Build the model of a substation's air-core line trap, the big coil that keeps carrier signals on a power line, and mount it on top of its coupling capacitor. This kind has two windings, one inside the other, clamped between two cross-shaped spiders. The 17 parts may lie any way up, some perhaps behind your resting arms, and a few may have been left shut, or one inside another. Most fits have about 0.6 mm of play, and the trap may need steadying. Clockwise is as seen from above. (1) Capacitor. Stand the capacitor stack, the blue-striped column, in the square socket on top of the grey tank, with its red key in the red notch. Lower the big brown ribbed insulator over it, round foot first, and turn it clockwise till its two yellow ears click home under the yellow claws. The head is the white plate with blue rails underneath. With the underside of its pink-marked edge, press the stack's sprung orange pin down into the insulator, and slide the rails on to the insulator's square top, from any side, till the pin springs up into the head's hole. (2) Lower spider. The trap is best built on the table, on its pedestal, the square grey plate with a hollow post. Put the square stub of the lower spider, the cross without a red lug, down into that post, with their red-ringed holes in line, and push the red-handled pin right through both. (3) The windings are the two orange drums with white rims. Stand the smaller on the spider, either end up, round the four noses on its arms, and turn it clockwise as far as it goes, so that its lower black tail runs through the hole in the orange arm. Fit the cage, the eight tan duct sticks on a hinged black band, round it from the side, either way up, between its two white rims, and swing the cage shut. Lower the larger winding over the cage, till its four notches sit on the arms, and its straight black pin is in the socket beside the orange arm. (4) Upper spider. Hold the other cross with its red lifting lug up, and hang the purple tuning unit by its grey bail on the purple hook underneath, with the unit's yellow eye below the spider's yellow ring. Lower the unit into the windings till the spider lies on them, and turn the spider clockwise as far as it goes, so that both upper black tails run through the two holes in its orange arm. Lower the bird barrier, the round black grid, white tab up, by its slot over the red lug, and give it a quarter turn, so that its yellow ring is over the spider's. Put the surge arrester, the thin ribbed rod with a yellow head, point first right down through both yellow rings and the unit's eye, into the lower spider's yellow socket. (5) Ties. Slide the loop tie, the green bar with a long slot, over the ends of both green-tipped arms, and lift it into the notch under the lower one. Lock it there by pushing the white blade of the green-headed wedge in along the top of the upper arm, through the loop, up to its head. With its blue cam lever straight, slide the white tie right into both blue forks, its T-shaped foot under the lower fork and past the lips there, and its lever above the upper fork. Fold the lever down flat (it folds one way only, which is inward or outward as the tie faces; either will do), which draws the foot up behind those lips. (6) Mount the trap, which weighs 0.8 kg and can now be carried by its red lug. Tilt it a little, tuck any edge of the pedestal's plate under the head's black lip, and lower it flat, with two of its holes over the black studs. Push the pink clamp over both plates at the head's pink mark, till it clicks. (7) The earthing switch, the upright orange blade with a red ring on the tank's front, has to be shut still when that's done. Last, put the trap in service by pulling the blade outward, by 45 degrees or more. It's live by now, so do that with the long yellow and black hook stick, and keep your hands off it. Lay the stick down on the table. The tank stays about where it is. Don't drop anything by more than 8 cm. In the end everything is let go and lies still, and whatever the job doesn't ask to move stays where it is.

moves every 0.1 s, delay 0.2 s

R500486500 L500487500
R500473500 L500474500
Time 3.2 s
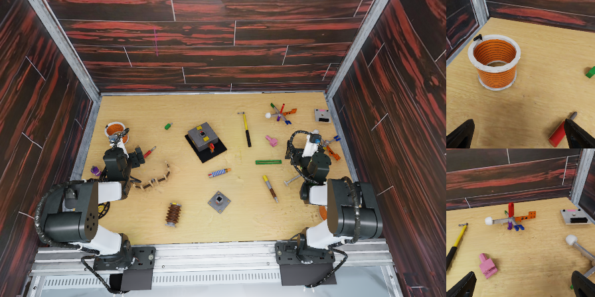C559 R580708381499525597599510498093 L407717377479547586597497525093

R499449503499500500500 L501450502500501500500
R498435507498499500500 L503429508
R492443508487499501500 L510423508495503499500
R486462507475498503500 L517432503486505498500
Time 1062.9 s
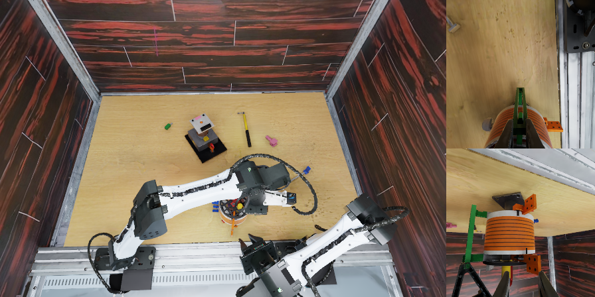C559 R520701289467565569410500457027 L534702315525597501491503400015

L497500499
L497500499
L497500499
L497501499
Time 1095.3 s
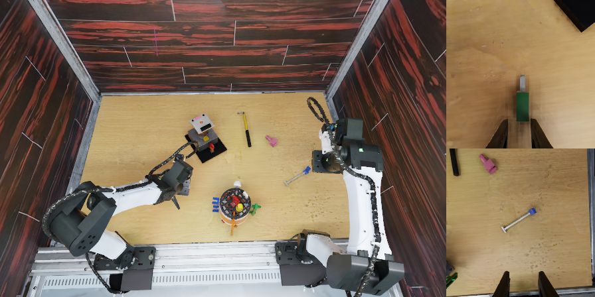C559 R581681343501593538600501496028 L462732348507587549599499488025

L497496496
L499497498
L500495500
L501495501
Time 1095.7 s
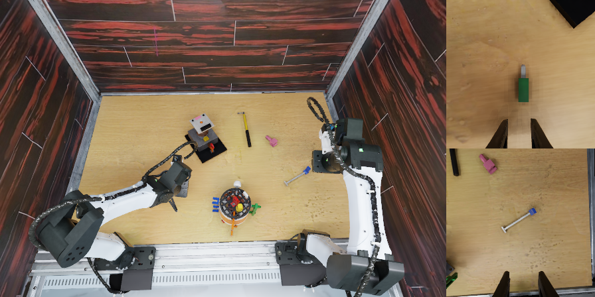C559 R581681343501593538600501496028 L461729345506588548599500488025

L501495502
L502494502
L502494502
L502494502
L502494502
L502494502
L502494503
L502494503
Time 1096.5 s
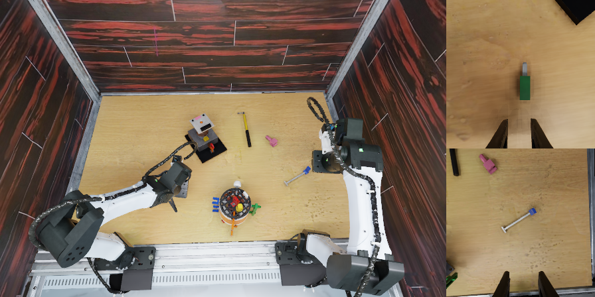C559 R581681343501593538600501496028 L461729344505588547599500488025

L502494503
L502494503
L503494503
L503494503
L502494503
L502494503
L503494503
L503494503
L502494503
L503494503
L503494503
L504490504503500499500
L505485506504499498500
L505486506504499498500
L504488506503500498500
L504491505
L504492504
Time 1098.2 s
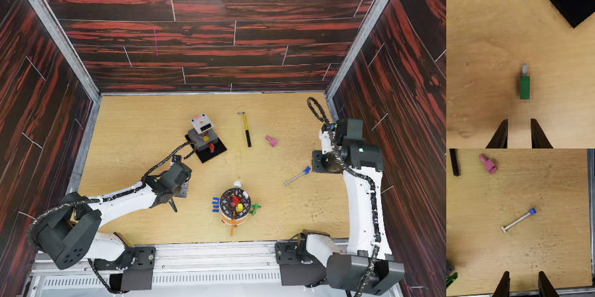C559 R581681343501593538600501496028 L461728344505587548599500489025

L504493504
L505493504
L505492504
L504492504
L504493504
L504492505
L504493504
L504493504
L504493504
L504493504
L504493504
L504493504
L504494504
L502497502
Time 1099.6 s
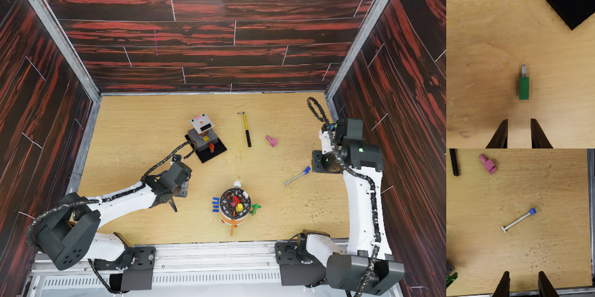C559 R581681343501593538600501496028 L461727345506587549599500489026

hold
hold
hold
R493496509498501499511 L494489500499499501500
R487492518497502499511 L488478501498498501500
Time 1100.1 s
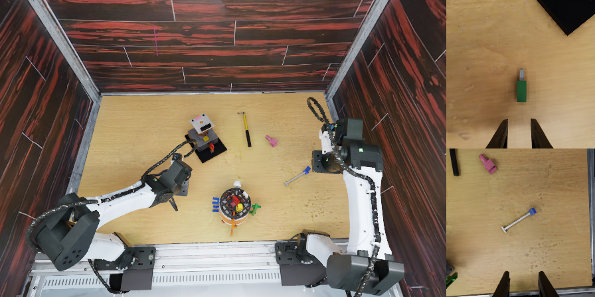C559 R581681343501593538600501496028 L462726345506586550599499489026

R478492527497503498506 L478470504497497502500
R475495530497505497500 L470469506496496502500
R475499528497507496500 L465475503493497504500
R475499528499508496500 L464480498491499504500
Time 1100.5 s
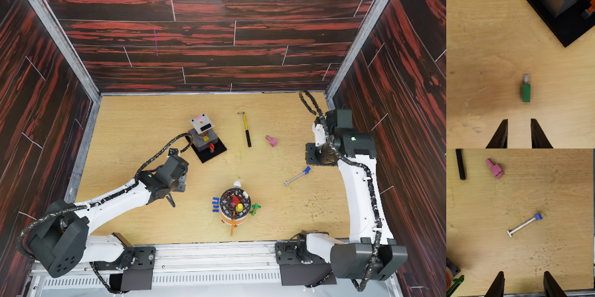C559 R576680349501594535600500498038 L459718348505586552600499492026

R474501527500508495500 L464481496491500503500
R472502526500508495500 L464481495491500502500
R481500520501507496500 L476488493492502501500
R480500519503507496500 L477488492492503501500
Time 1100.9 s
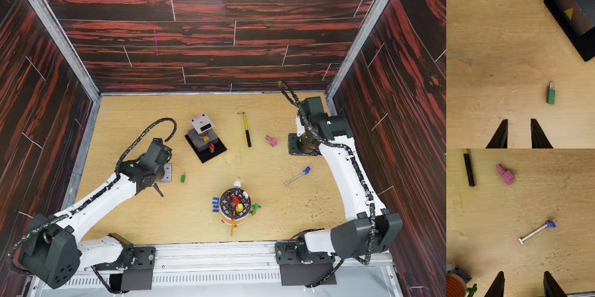C559 R565682357504595531600497496038 L446708350499587549600501500026

R476502518504507495500 L474487490492502500500
R469503522504507495500 L467481491493500500500
R476502518504505496500 L478485492495501499500
R477503517505506496500 L480486489495502499500
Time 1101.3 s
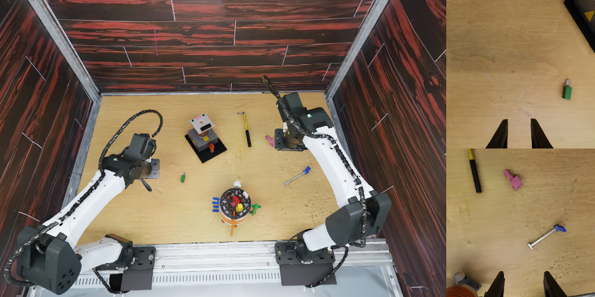C559 R556684362508595530600493493038 L436703350496589545600503503026

R474502515506506496500 L477487486494502498500
R467504518506506495500 L469482485494500498500
R473504514505504496500 L479485489495502498500
R474505512506505496500 L483486486495503498500
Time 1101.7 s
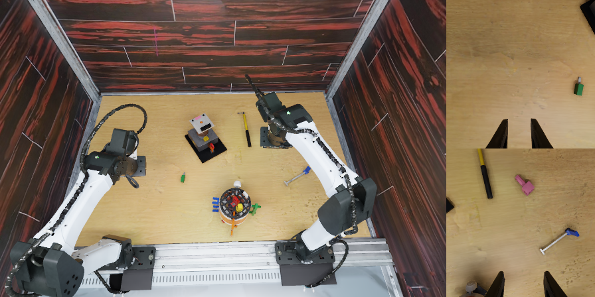C559 R546686365512594531599491491038 L427696347494590542600504507026

R472504510507505496500 L483487483494503497500
R465505512508505496500 L476483480495500497500
R458509510508504497500 L479481480497501496500
R459510508508505497500 L485483481497502496500
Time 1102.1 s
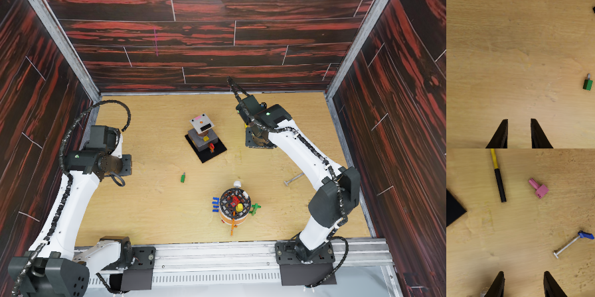C559 R536690367514593534599488490038 L418690344492591540599504510026

R461509507509505497500 L489487482496503496500
R475503507508505497500 L497493487496504496500
R475504505508505497500 L500495491497504496500
R472505502509504497500 L502496493498504496500
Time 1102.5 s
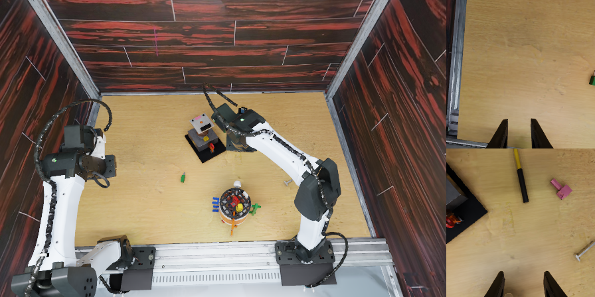C559 R521694368516591537599487490038 L410683339491592539599503514026

R465508501510504497500 L500493494499502496500
R473507500508503497500 L502495496500502497500
R473507499508503498500 L504497498500502497500
R472506499509504498500 L505500499499503497500
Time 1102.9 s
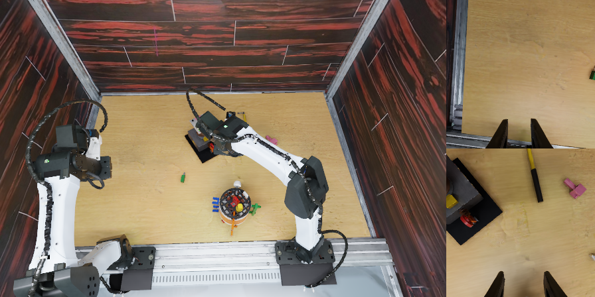C559 R511698366517589542598487488038 L409681336492592538599503513026

R466508497510503499500 L504501500499503497500
R474507498509503498500 L504501501499502497500
R474509494509502498500 L504501502500502496500
R473508495510503499500 L504501502500502496500
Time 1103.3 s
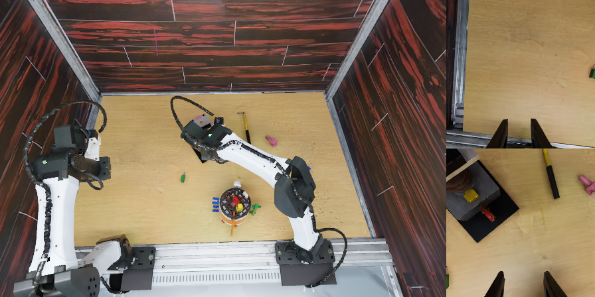C559 R501702364517587546598488487038 L409681336492592537599503513026

R467509493511503499500 L504501502500502497500
R476507495509502499500 L504501502500502497500
R475508492509502499500 L504501502500502497500
R475508491510502500500 L504501502500502497500
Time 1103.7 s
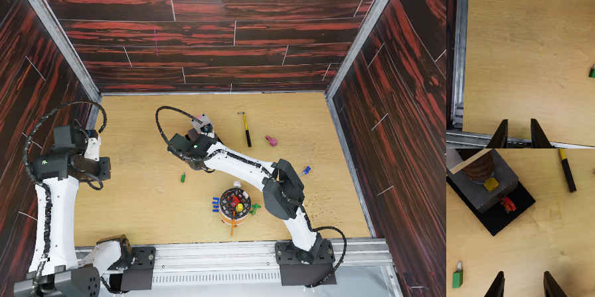C559 R491706360516585550599489487038 L409681336493592537599503513026

R470511489511502500500 L504501502500502497500
R478509492510502499500 L504501502500502497500
R476510488510502500500 L503501502500501497500
R476509488511502500500 L502501502
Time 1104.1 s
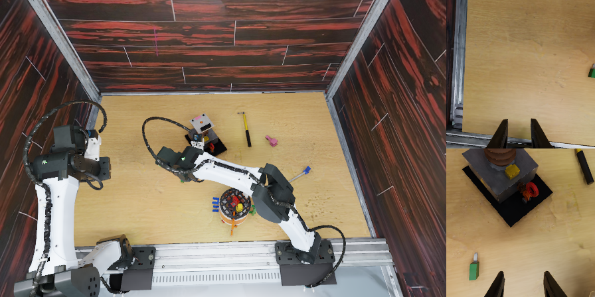C559 R483710355515583554599491487038 L409681336493592538599502512026

R471511485512502501500 L501501502
R479508490510502500500
R479510486510501501500
R481509487510501501500
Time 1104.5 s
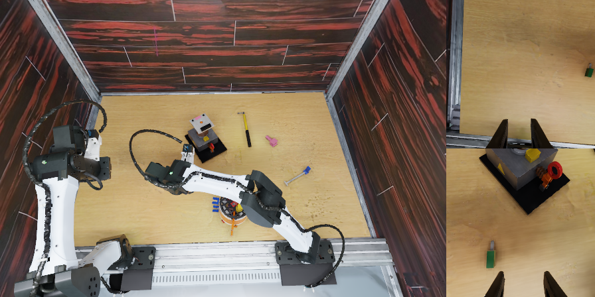C559 R474715349513580559599494488038 L410681336495592538599500511026

R479510487511501502500
R484509490510501500500
R486509492509501500500
R488507496509501501500
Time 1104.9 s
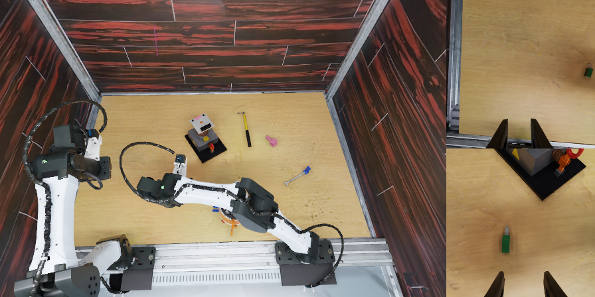C559 R468719343510578562599497488038 L410681336496593538599500511026

R490506498509501501500
R492506498509501500500
R494505498508501499500
R498505502507501498500
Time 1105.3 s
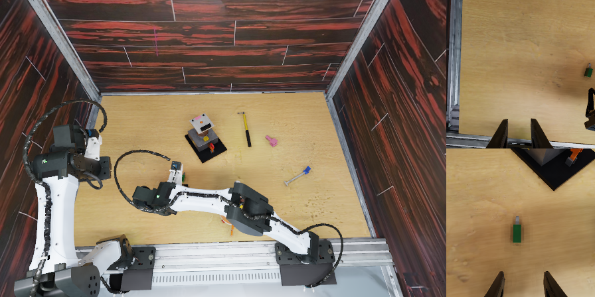C559 R464722340507576565599500489038 L410681336496593537599500511026

R501504507506501498500
R503503510505502498500
R504504511505501497500
R505506509505501496500
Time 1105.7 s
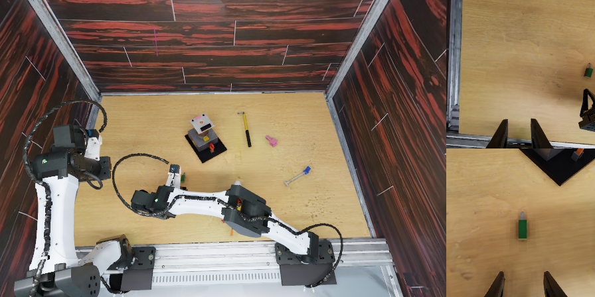C559 R462724339506575566599502489038 L410681336496593537599500511026

R506506509505501496500
R507506507504501495500
R507505505504501494500
R507504505504500494500
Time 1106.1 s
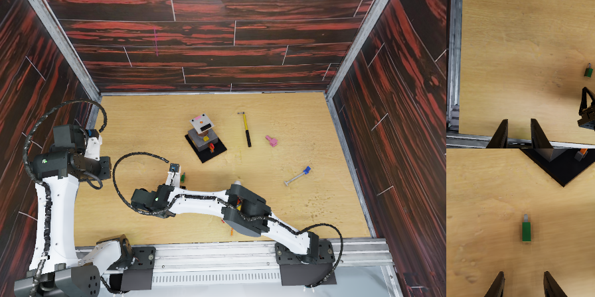C559 R461725340505574567599504488038 L410681336496593537599500511026

R507503505504500494500
R507502505504500495500
R507502505504500495500
R507502505504500495500
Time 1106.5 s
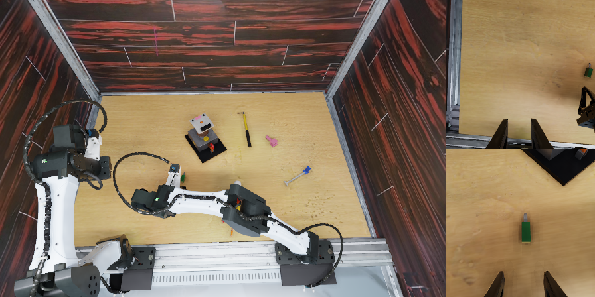C559 R461725341505575566599504488038 L410681336496593537599500511026

R507501505504500494500
R507501504504500494500
R507501504504500495500
R507502503503500495500
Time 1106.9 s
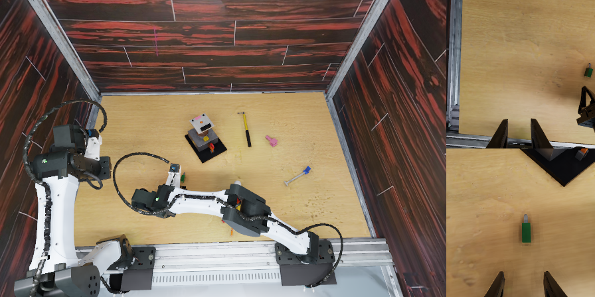C559 R461725341505574567599504488038 L410681336496593537599500511026

R507502503503500495500
R506501503503500495500
R506501503503500495500
R506501503503500495500
R506501503503500495500
R506501503503500495500
R505502502502500496500
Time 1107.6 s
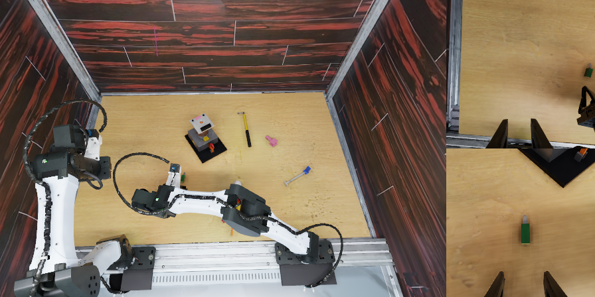C559 R461725341506574567599504488038 L410681336496593538599500511026

R504501501502500497500
R502500501
hold
hold
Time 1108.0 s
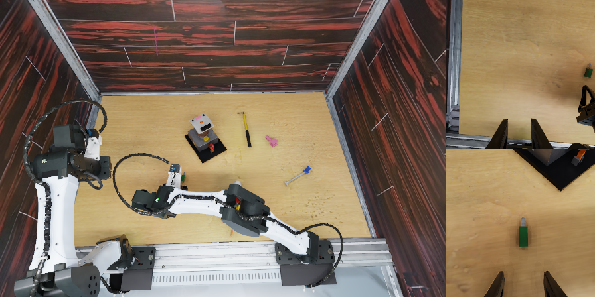C559 R462726342507572569599502488038 L410681336496593538599500511026

hold
R502508506
R503514512
R503515512
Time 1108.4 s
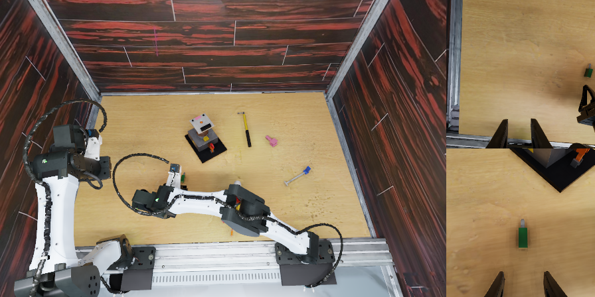C559 R462726342508571570599501488038 L410681336496593538599500511026

R502515514
R498513512
R497511511
R497509507
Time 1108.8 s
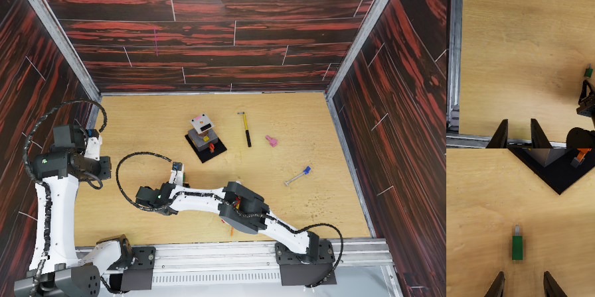C559 R464730346510571569599498487038 L410681336496593538599500511026

R497508506
R497508506
R497508506
R498509507
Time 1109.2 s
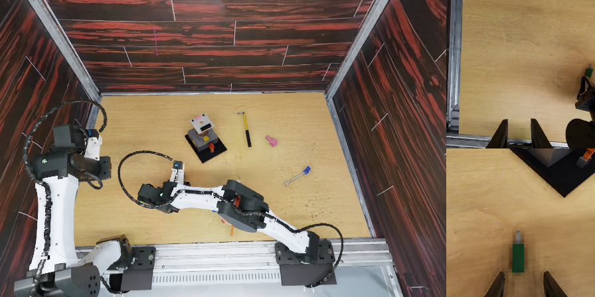C559 R464732348510571570599498488038 L410681336496593538599500511026

R498508506
R498508505
R498506503
R498505501
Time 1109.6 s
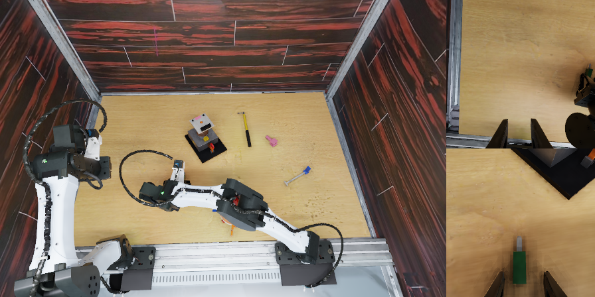C559 R464734350510571570599498488038 L410681336496593538599500511026

R498504500
R498504500
R498504500
R498504500
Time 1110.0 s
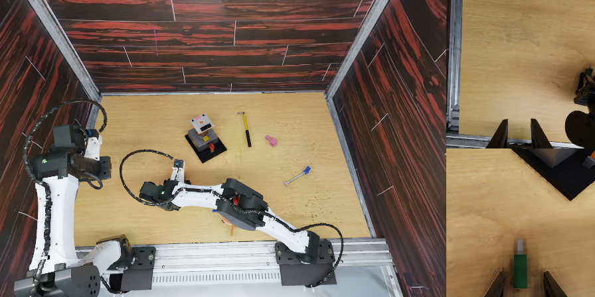C559 R464734351509571570599499488038 L410681336496593538599500511026

R498504500
R498504500
R498503500
R499504500
R499503499
R499503499
R499503498
